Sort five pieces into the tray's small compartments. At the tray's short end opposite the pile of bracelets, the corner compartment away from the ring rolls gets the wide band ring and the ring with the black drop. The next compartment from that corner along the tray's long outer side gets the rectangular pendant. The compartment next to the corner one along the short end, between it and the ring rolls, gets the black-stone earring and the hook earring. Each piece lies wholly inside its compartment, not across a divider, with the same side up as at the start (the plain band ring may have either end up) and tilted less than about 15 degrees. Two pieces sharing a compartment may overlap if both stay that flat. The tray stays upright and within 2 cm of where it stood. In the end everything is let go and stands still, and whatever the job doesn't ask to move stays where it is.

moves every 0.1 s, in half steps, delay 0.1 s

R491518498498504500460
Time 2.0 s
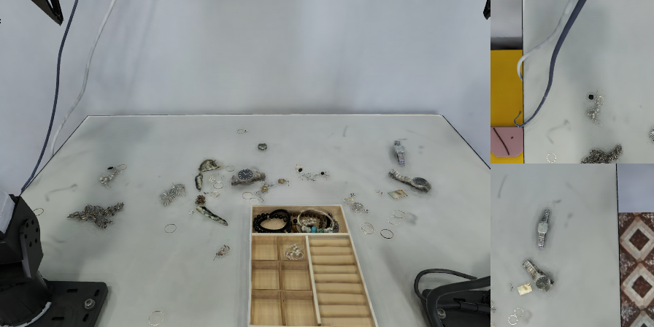C537 R595535374502588547600501495092 L419535385503588548600500494092

R483538498496508501460
R468570493490528502464
R459588485486548503483
R458602481481570509492
R465604482478588511500
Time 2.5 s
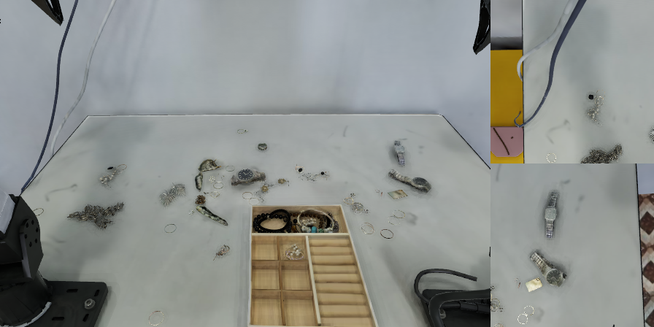C537 R588550373503592538599502487036 L419535385503588548600500494092

R466602486479598513500
R465604490479604515500
R463608492482606519500
R461608491485606522500
R456610490487602524500
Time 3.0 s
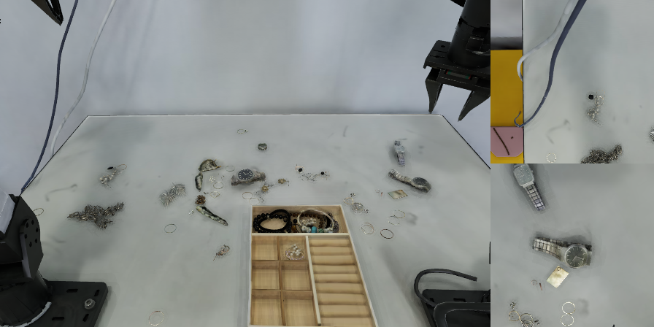C537 R578573370508598517578504438036 L419535385503588548600500494092

R448612488488598528500
R449610485490582527500
R454602486491570525500
R468576487494548516500
R479556491496530509500
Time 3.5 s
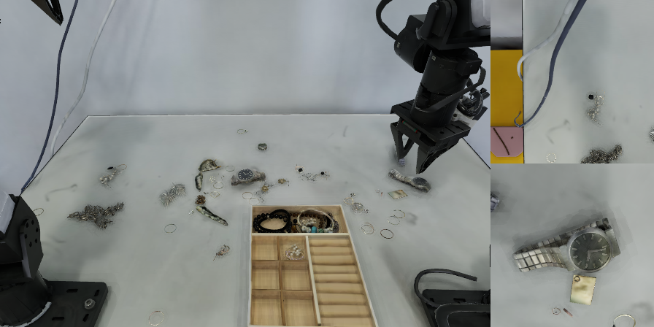C537 R570596368500600508538508408036 L419535385503588548600500494092

R488530495497516505500
R493514497499508502500
R494504499
R494502499
R494502499
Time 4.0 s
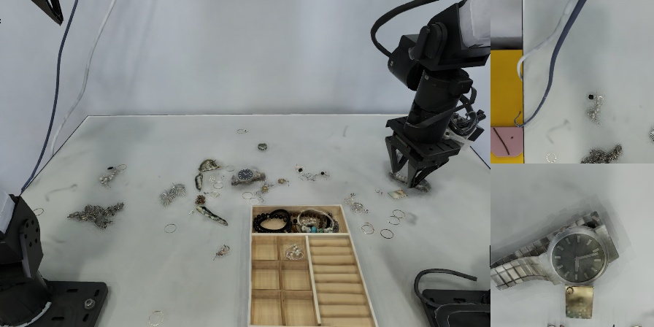C537 R569602367499600507530507405036 L419535385503588548600500494092

R494502501
R494500501
hold
hold
hold
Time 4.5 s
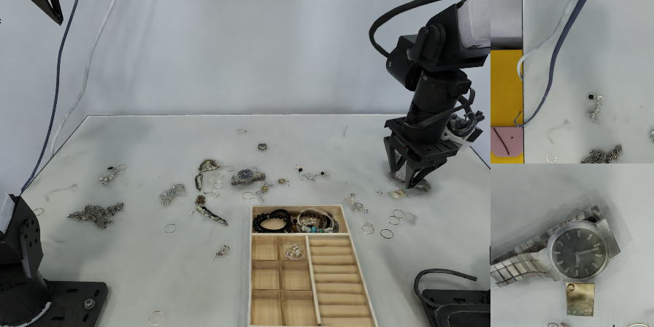C537 R568602367498600507529507405036 L419535385503588548600500494092

hold
R500514498494500499500
R499528494489498498500
R497534495487498497500
R497532495487498499500
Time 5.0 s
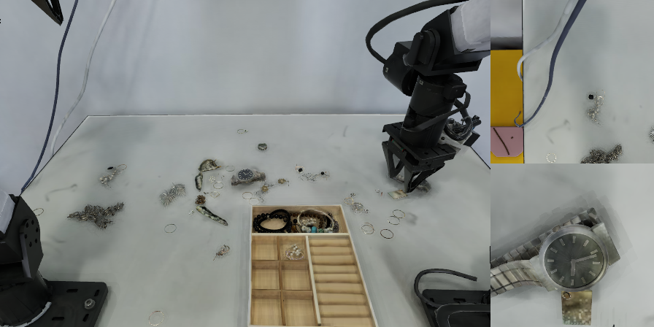C537 R568605367499600503529503404036 L419535385503588548600500494092

R499528496491498498500
R500522500494500499500
R500518500496500499500
R501518498494500499500
R501510498
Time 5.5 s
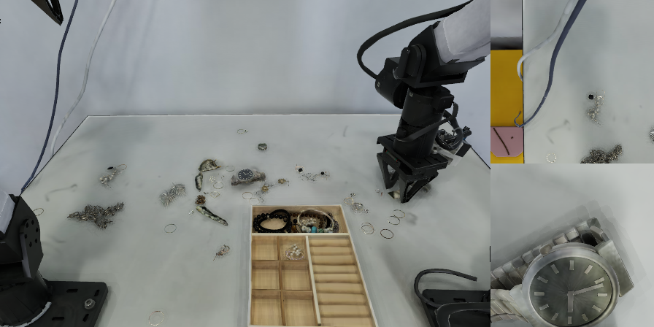C537 R567610366500600498530498405036 L419535385503588548600500494092

R501510498
R501510498
R501510498
R501510498
R501510498
R501510498
R501510498
R501510498
R502510500
R501510498
R501510498
R501510498
R500506500498500499495
R500502502500500500495
R500502500500500500495
R502502500498500499495
R501502498498500499495
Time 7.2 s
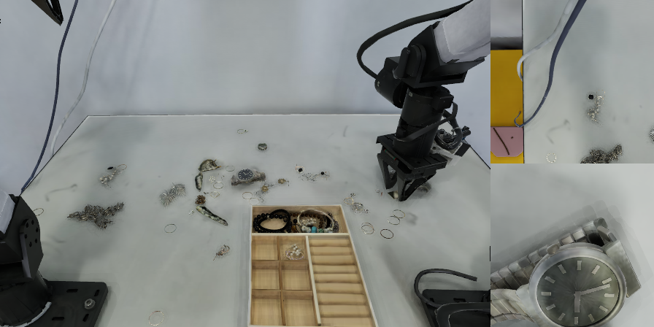C537 R567610367499600498530499405030 L419535385503588548600500494092

R501502498498500499495
R501502498498500499495
R501502498498498499495
R501502498498498499495
R502502500498498499495
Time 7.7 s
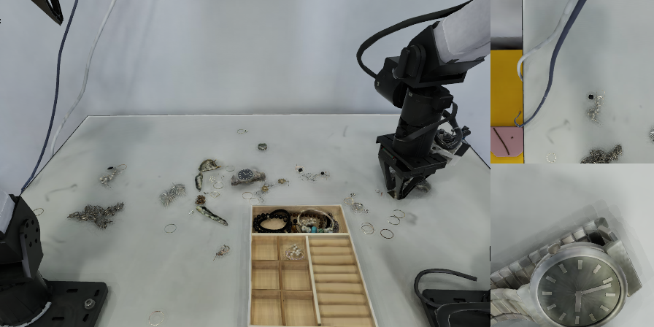C537 R567610367499600498530499404021 L419535385503588548600500494092

hold
hold
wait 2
R500486502504500501495
R501470506511500502495
R501454504515500503495
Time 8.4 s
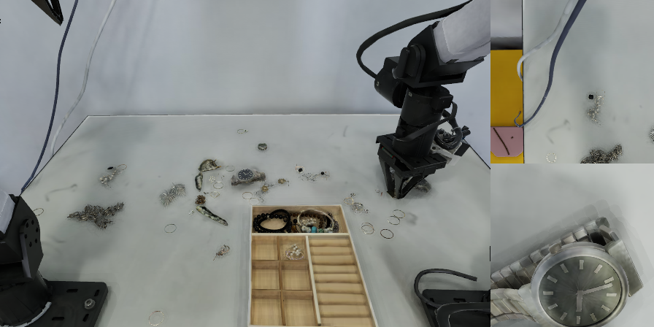C537 R567610367499600498530499404019 L419535385503588548600500494092

R501438506521498503508
R485428495517492504500
R469426483511484504500
R431440461511464502500
R401450454514450505500
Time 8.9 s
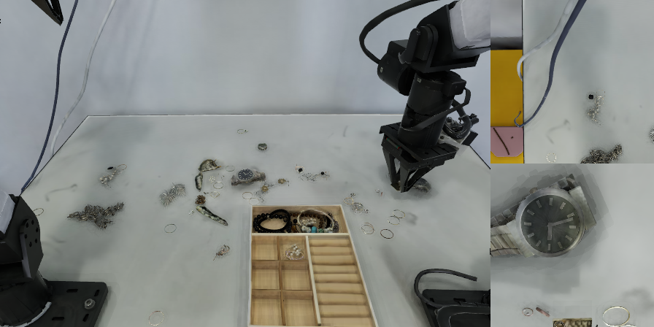C537 R564601362499600501536501407019 L419535385503588548600500494092

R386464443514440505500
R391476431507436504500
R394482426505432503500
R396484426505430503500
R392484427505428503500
